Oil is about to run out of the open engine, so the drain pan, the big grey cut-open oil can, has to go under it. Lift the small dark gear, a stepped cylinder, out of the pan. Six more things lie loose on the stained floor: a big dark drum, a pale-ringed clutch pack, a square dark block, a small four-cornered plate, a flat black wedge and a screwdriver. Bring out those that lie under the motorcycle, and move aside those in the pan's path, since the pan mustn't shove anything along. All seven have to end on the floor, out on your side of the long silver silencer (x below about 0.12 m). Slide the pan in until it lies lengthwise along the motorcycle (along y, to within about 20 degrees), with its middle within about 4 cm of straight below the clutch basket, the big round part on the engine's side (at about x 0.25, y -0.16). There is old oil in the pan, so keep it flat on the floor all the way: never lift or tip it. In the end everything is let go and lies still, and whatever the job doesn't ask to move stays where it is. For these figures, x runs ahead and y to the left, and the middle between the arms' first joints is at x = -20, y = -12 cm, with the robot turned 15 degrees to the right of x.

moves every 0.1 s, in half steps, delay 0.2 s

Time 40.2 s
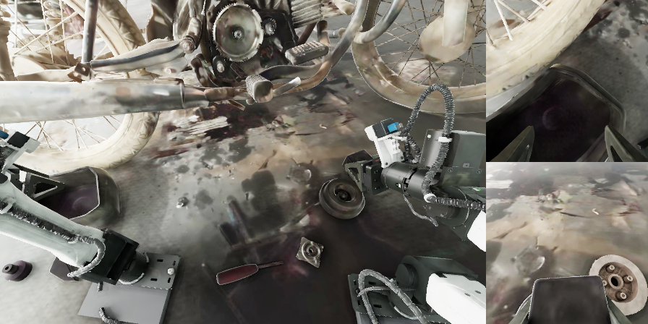C553 R576610330474558577595499533056 L381606323536578551589488455069

R568518465519472495490
R552518482519470492490
R522526497522470492490
R513536506523474493490
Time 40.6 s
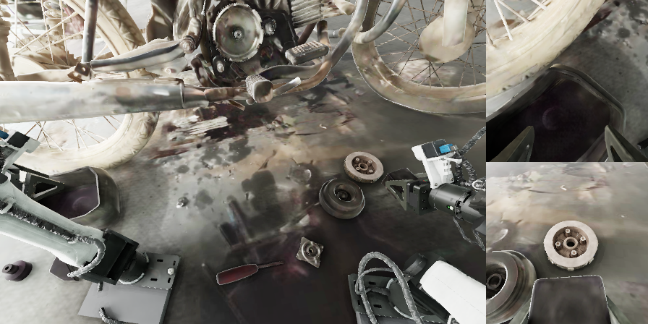C553 R596620322475560576595501531056 L381606323536578551589488455069

R502534507520482498490
R494528508517488501490
R483514505517492501490
R478512503515494504490
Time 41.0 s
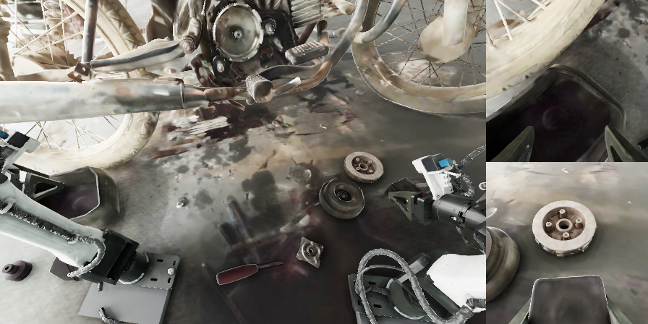C553 R600628322471560574593499537056 L381606323536578551589488455069

R471512498511494509490
R468512495510494513490
R468504495510494513490
R470496497510494513490
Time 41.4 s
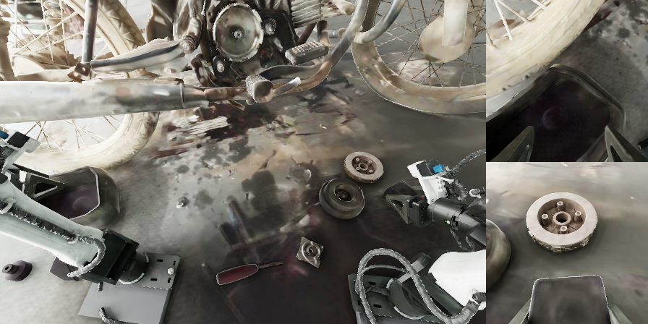C553 R600633322472560575593497537056 L381606323536578551589488455069

R474488497510494510490
R472490496510494510490
R472490496510494510490
R472490496509494512490
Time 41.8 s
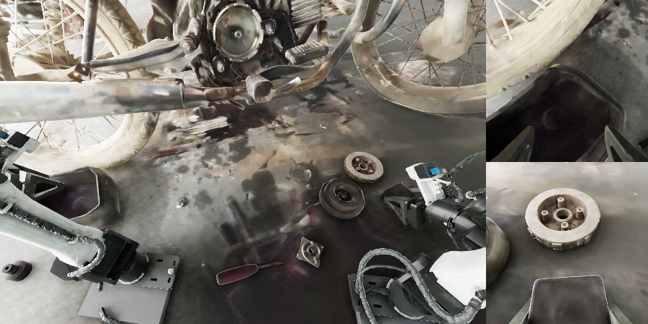C553 R599634322471560575593498537056 L381606323536578551589488455069

R474490497507494511490
R481490498507496508490
R486492499505498507490
R490496497
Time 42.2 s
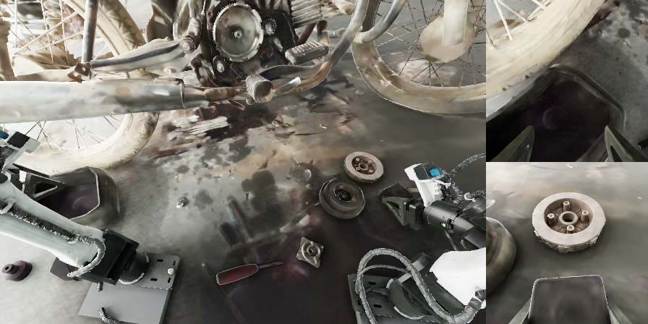C553 R597633322468556576592499539056 L381606323536578551589488455069

R496496499
hold
hold
hold
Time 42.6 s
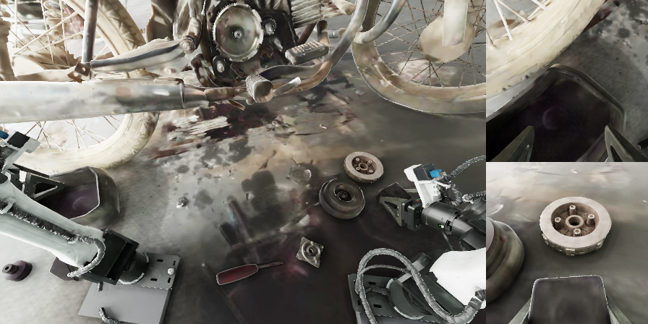C553 R596633321466555577592501540056 L381606323536578551589488455069

hold
hold
hold
hold
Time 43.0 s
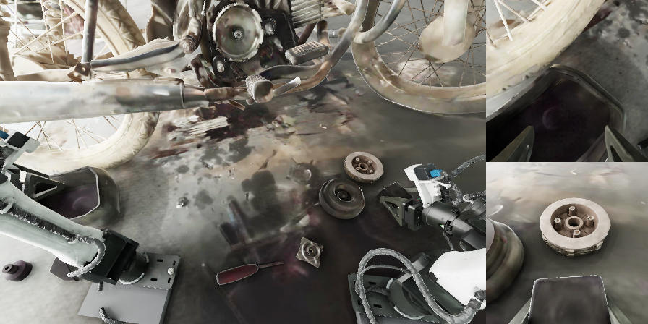C553 R596632321466554577592500540056 L381606323536578551589488455069

R500502500499500502529 L502518504498504503460
R498502499499500502529 L504536508495508503460
R494500495496500505525 L516556515492514501460
R492502491492500507500 L528572517489516494470
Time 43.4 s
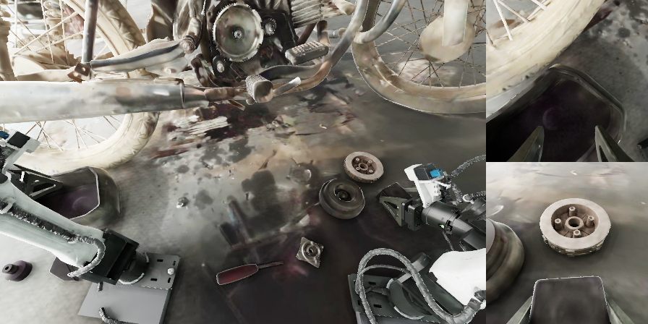C553 R595632321466554577592500540083 L381607324536578551588490453030

R488484486487502510500 L536578518490518490479
R485466483484502513500 L539574518494518488500
R496440489482506506500 L544568519498520483500
R506426492480510502500 L550564521502520478500
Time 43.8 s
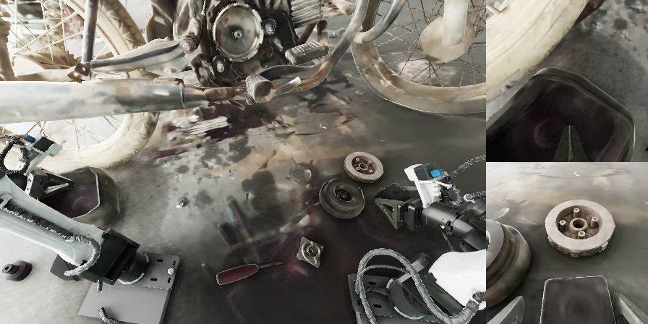C553 R593629320464554576591504540083 L387617327545578543582482445000

R498448483466514498500 L551552522506518477500
R487480472451518497500 L554540525507516475500
R451508456432522490500 L551524522508512481500
R432516447421526481500 L552512521508510486500
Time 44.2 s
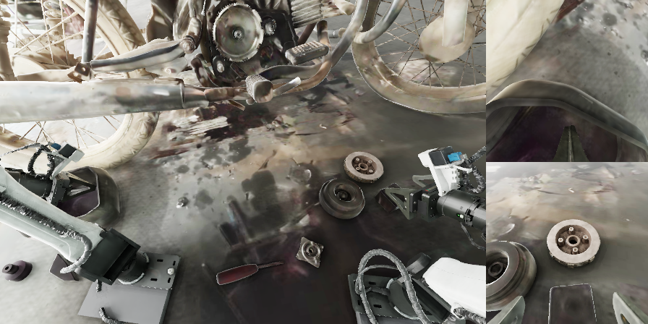C553 R594617320470559575593501537083 L393626330558573536573472438000

R413504455430530473500 L565504508509514489500
R413496465439540470500 L584500500507518488500
R406488480469550481500 L606490492507520485500
R406476500496560489500 L617478487507522485500
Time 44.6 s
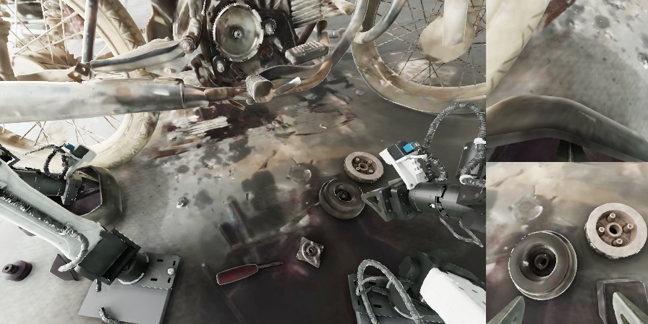C553 R571617314471580552590504543083 L400629332563571532567470432000

R400466508525570504500 L618468489513520487500
R387452521549574518500 L615466489516520487500
R373448522566572529500 L605468496521518489500
R366450519576572537500 L594474503525516491500
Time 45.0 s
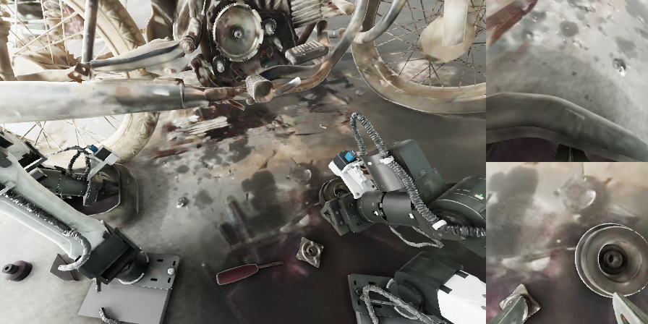C553 R546616305474584549591505540083 L417629329570568524557469424000

R370462513578564531500 L587476510529514492500
R369454509582556531500 L584478513532512492500
R380446510573540530500 L583480517533510490500
R397448505559524526500 L582480519534508489500
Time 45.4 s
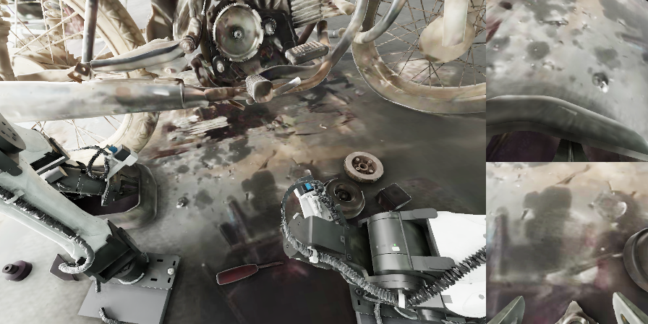C553 R526621299485571569596494527083 L430628329572565522547477415000

R440454514544516519500 L581480523533506488500
R471460518533512513500 L577480525531502486500
R487462520528510509500 L577478528528500484500
R488464516527506508500 L578476531525498481500
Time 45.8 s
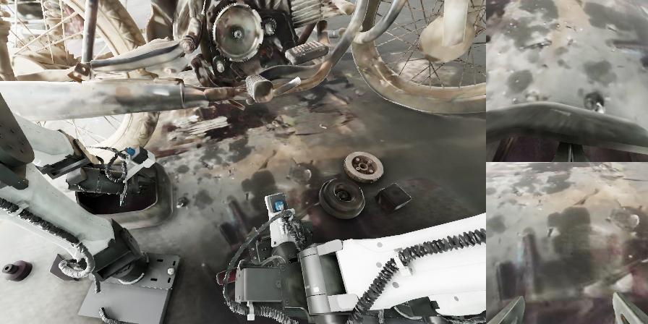C553 R514619298486560579598498519083 L442628330575562524538489408000

R488466516526506505500 L577474535522496479500
R488466516525504504500 L577472538520496478500
R489470514523504503500 L576470539519494476500
R493474512519504502500 L578466541519494476500
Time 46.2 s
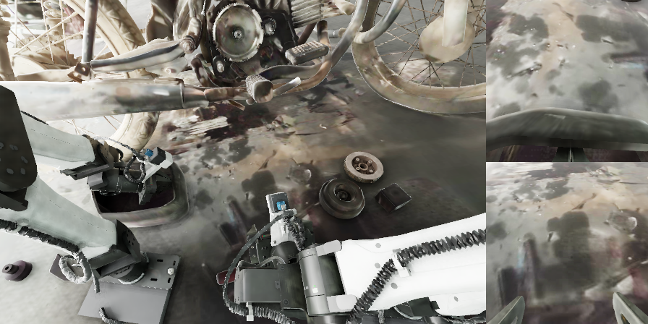C553 R513618298486557581598500518083 L453628332577558525534495406000

R500480510516504502500 L576464542519492479500
R501486508512502501500 L575460544520492480500
R503490505508502499500 L575458546520492485500
R503496502 L576456549521490486500
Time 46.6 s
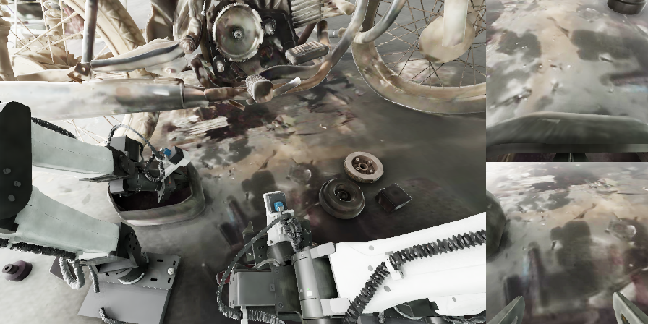C553 R512615299486551585599500516083 L465629334580554526533495406000

L576456549521488489500
L576454549523486487500
L576454552520486488500
L578454553520486488500
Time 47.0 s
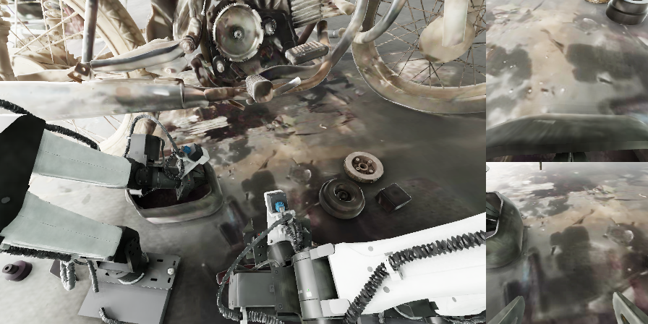C553 R512614300486549586599500516083 L477628336580553526533496406000

L579456552518486486500
L582452554521486486500
L585446560522488484500
L589438565524488483500
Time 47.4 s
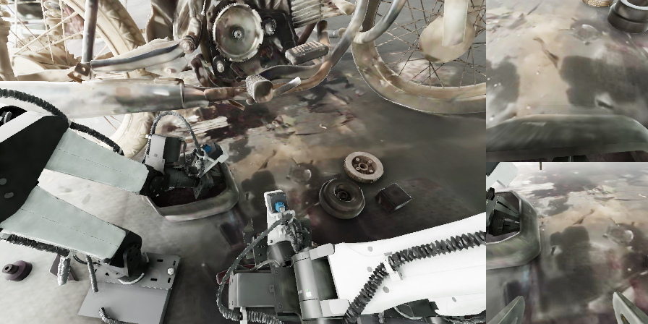C553 R512614300486549586599500516083 L488630336579555526535495406000

L590440563522488482500
L591440562522488482500
L594440559522490482500
L594440556522490482500
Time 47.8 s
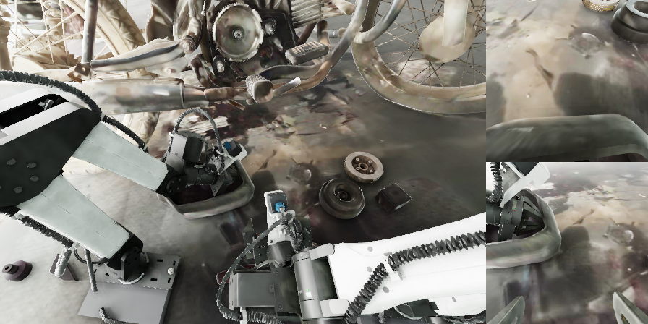C553 R512614300486549586599500516083 L500630339579555528536496407000

L595440554520490480500
L596440553520490480500
L597438551519490479500
L597440548519492479500
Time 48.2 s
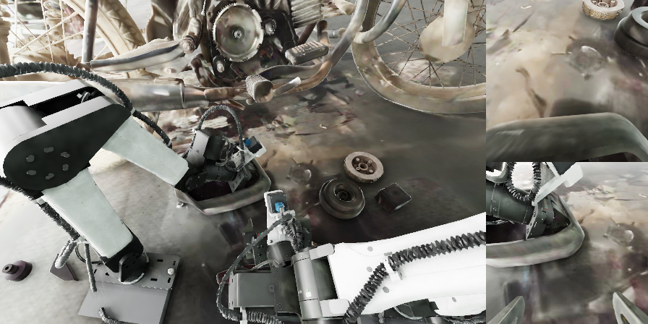C553 R512614300486549586599500516083 L512630342578556529537496407000

L598438547517492478500
L599438545517494478500
L583450543514492483500
L569462539511492489500
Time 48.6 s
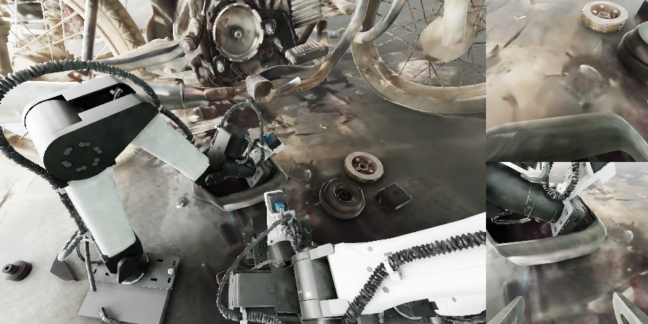C553 R512614300486549586599500516083 L524630344578555529537497407000

L534476534508490493500
L508486529507488495500
L501484524507490495500
L503484522507490495500
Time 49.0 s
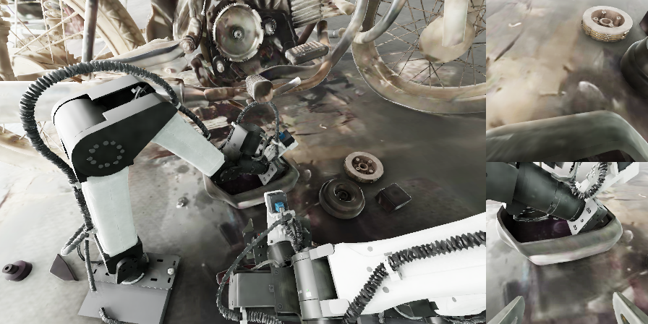C553 R512614300486549586599500516083 L530631346577556530538498407000

L503484522508490493500
L506480522506492492500
L507480521506492492500
L505480519506492492500
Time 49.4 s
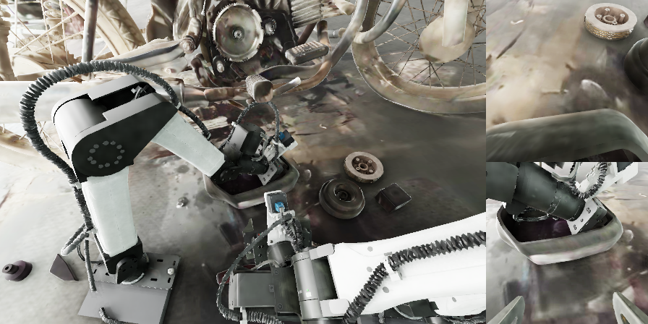C553 R512615300486549586599500516083 L529631347576557531539498408000

L505480519506494492500
L508480516506496492500
L507480513506498492500
L509482512506498492500
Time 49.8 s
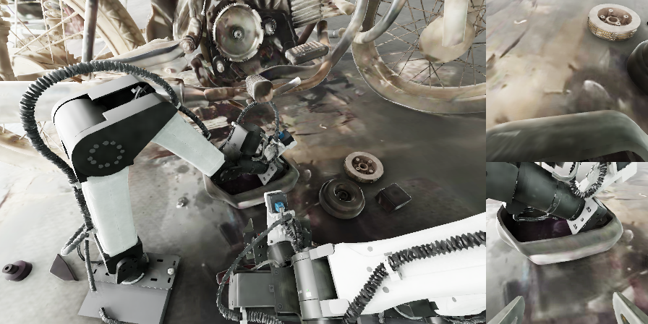C553 R512615300486549586599500516083 L529631347575557532541498409000

L510482510506500492500
L508484509507500495500
L506486505505500497500
L506488505
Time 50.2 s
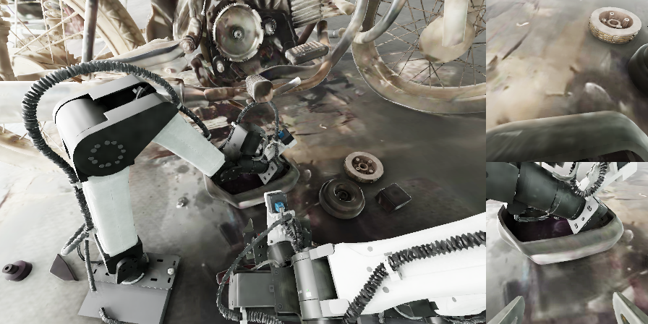C553 R512615300486549586599500516083 L529631348576556534541498409000

L505488504
L505490504
L505490504
L505490504
L505490504
L503492502
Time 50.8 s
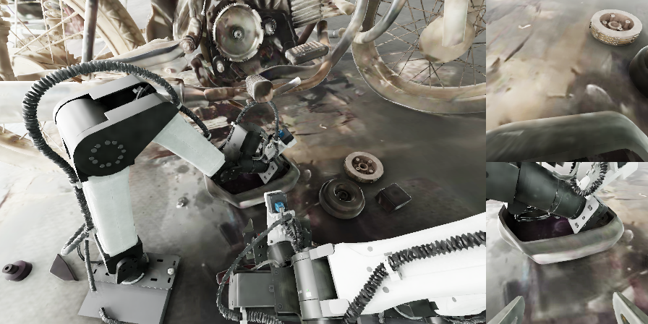C553 R512615300486549586599500516083 L529630349576555535542499409000

L503492502
L502494501
L502496501
L501496498
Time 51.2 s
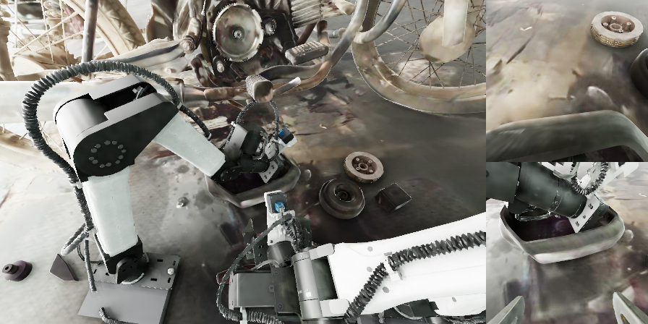C553 R512615300486549586599500516083 L530630349576554535542499409000

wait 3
L482494494500502500500
L467490487500504500500
L450484479
L433480472498506503500
L426490462492506507500
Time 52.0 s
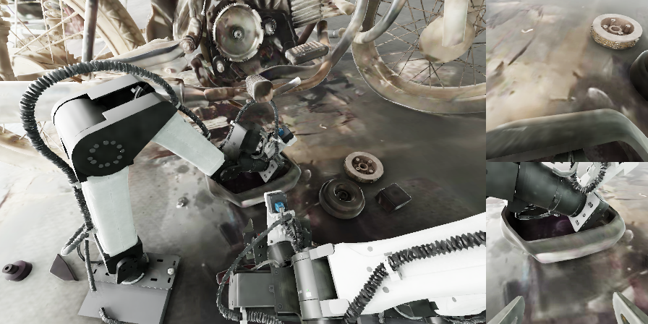C553 R512615300486549586599500516083 L528627349577553536542500409000

L425504454489508511500
L411510432484510518500
L396522413477514523500
L376524392471516528500
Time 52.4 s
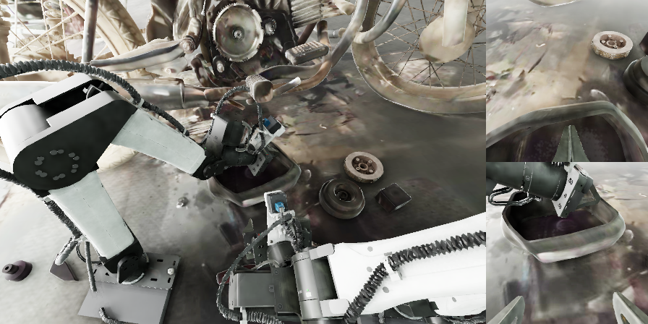C553 R512615300486549586599500516083 L520617349580547538542502409000

L370526380469520529500
L365532371468524528500
L363542364469528527500
L360562364467532525500
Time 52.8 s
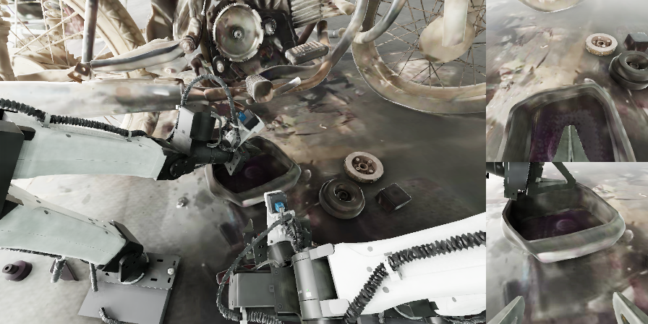C553 R512615300486549586599500516083 L504605341580548536539505408000

L361572360467536522500
L365576368467534520500
L370572370468532515500
L387564385467526510500
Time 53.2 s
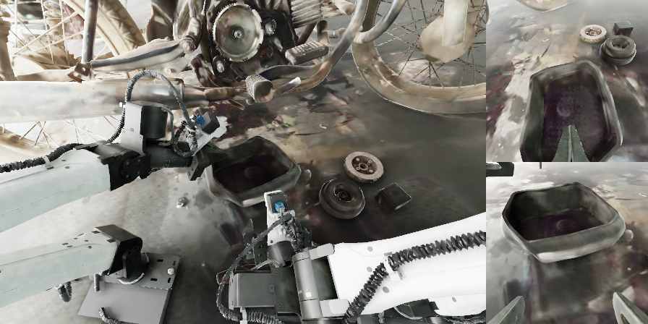C553 R512615300486549586599500516083 L482601334579551534534511406000

L404544399469522504500
L436522427472514496500
L459516445471506492500
L493516444471508488500
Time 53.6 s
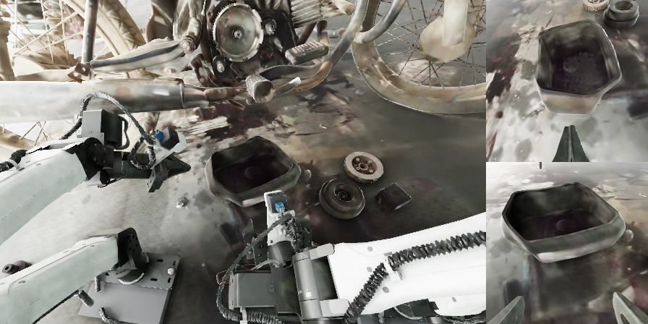C553 R512615300486549586599500516083 L460606331572559535535513407000

L513512441471508485500
L521510440472508483500
L523510445471506482500
L522510446471504482500
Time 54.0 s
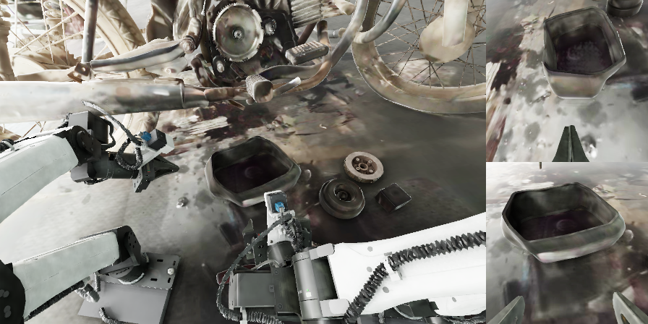C553 R512615300486549586599500516083 L456607330572561534533514406000

L522510449471504482500
L521510450470502484500
L517512455473502486500
L512510461476500491500
